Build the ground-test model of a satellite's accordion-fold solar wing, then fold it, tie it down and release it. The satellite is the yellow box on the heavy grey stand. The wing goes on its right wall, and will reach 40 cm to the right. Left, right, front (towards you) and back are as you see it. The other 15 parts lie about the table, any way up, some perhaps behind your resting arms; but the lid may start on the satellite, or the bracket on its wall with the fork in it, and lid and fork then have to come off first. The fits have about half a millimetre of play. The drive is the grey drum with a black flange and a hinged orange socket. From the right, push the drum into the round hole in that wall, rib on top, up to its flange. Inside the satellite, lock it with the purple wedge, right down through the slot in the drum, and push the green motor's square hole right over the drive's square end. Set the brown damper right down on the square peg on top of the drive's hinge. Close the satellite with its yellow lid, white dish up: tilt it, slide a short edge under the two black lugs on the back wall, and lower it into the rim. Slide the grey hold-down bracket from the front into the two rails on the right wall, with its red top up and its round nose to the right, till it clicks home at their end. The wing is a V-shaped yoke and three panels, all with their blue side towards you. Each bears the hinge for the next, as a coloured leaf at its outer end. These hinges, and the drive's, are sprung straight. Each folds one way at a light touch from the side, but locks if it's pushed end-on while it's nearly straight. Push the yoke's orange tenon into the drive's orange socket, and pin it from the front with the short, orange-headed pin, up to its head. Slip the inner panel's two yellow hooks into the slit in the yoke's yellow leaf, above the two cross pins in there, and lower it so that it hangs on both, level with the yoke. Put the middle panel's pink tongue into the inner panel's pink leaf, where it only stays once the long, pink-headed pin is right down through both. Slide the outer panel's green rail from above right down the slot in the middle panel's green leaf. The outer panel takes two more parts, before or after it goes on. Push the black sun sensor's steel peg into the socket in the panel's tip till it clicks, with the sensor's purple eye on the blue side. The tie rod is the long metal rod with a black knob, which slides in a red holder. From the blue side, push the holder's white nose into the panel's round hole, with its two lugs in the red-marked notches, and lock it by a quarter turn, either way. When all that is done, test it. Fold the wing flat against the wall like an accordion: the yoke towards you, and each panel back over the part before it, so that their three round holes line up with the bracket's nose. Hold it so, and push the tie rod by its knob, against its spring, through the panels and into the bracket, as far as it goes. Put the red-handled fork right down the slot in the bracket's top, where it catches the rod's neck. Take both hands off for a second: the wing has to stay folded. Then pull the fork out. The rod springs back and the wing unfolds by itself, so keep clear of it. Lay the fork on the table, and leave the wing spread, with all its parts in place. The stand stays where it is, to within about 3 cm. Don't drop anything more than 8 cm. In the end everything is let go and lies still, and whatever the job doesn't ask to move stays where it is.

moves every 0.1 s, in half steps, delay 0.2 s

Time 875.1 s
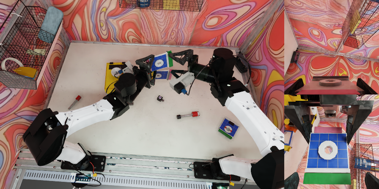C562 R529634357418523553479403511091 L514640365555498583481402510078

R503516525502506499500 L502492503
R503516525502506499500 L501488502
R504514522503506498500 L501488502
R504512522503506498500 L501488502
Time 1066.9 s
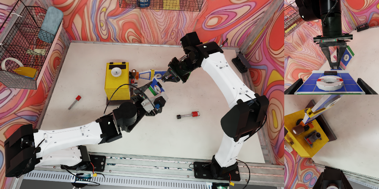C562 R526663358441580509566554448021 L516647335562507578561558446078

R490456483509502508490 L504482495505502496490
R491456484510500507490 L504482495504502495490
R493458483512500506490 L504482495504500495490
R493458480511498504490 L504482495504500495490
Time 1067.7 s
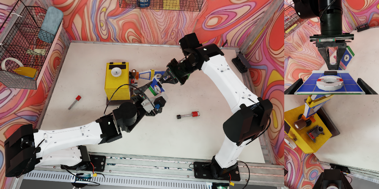C562 R524661354439578509562555443021 L516646335562506578561559447078

R498464491511498504490 L504482495504502495490
R500466493511498504490 L504482495504502495490
R500466493511498504490 L504482495505502496490
R498464491511498504490 L504482495506500495490
R498466491511498504490 L504482495505500496490
R500466493511498504490 L504482495504500495490
R500466493512498503490 L505484494504502495490
R498464491512498503490 L504484495504502495490
R500466493512498503490 L505482494504502495490
R500466493512498503490 L504484495504502495490
R500466493512498503490 L504484495504502495490
R500466493512498503490 L504484495504502495490
R500466493512498503490 L504484495504500495490
R501470494511498504490 L504484495504500495490
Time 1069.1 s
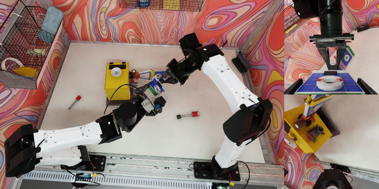C562 R523660354438578509561555443021 L516646335562506578561559447078

R500482497507498502490 L504484495505500496490
R500496503 L504484495505502496490
R500504503 L504486495505502496490
R500506503 L504486495
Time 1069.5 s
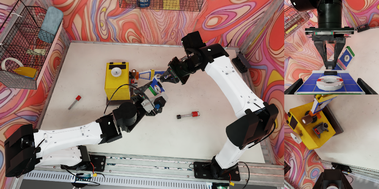C562 R524655353437577513560559446021 L516646335562506578561559447078

R500506503 L504486495
R500506503 L504486495
R500506503 L504488495
R500506503 L504488495
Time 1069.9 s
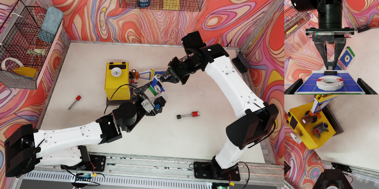C562 R524655353437577513560559446021 L516646335562505578561559447078

R500506503 L504488495
R500506503 L504488495
R500504503 L504488495
R500504503 L504488495
R500504503 L504488495
R500504503 L504490495
R500504503 L502492496
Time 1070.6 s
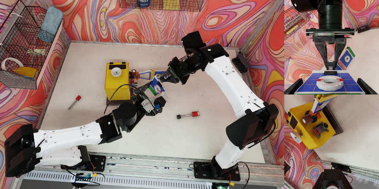C562 R524655353437577513561559447021 L516645334562505578561559447078

R500504503 L500494497
R500504503
R500504503
R500504503
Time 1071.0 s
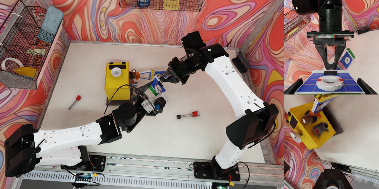C562 R524655353437577513561559447021 L517645334563504578562559447078

R500504503
hold
hold
hold
hold
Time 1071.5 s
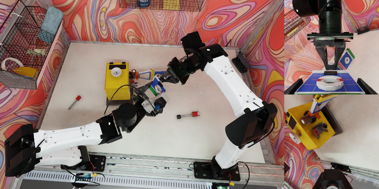C562 R523656353437577512561558446021 L517645334563504578562559447078

R498498497
R496500495
R495500494
R496498491
R494498489498500501490
R494498489
R496496488
R496496488
R496496488
R496496488
R496496488
R497496490
R500494490
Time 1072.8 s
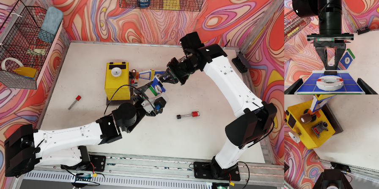C562 R522656353437577511561558447021 L517644334563504578562559448078

R501494492
R501494492
R502494493
R501492494
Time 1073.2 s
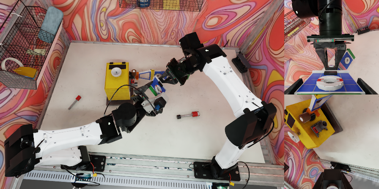C562 R522657352437577510561558446021 L517644334563503578562559448078

R501490494
R501490494
R501490494
R501492494
R501492494
R501492494
R501492494
R501492494
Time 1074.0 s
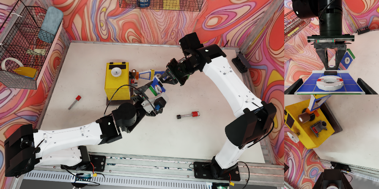C562 R522657352437577510561557446021 L517644334563503578562559448078

R501492494
R500492497
hold
hold
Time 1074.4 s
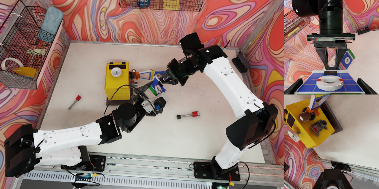C562 R522656351437577511561558446021 L517644334563503578562559448078

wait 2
R501498502501498502490
R501494502
R500494500
R500492500
R500494500
R500494500
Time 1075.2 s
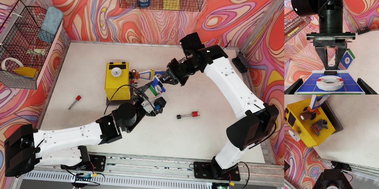C562 R522655351436576511561559446021 L517644334563503578562559448078

R500494500
R500494500
R500494500
R500492500
R500494500
R500494500
R501494502
R501494502
R501494502
R501496502
R500496500
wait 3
R503498500
R503496500
R502496499500498503490
R499496496
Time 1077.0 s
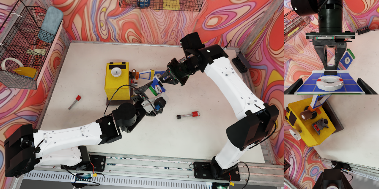C562 R522655351436576511561559447021 L517644334563503578562559448078

R498498494
R496498491498498501490
R498496491
R497496490
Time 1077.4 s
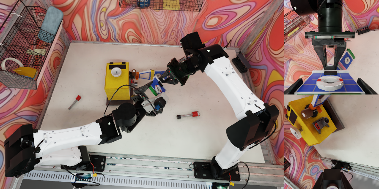C562 R522654351435575510561559447021 L517644334563503578562559448078

R497496490
R498496491
R500498493
R499498496
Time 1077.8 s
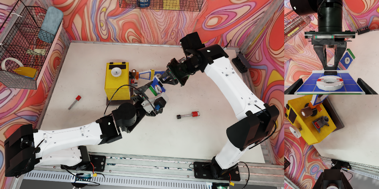C562 R521654350435575510561559447021 L517644334563503578562559448078

R499498496
R499498496
R499498496
R499498496
R499500496
R499500496
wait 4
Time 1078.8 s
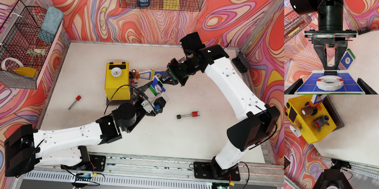C562 R521654349435575510561560448021 L517644334563503578562559448078

R494496489498498501490
R490490480
R489490476497498502490
R488490474495498504490
R491494477494498502490 L501504502
R491496477494498502490 L501508502
R490498480494496502490 L502510503
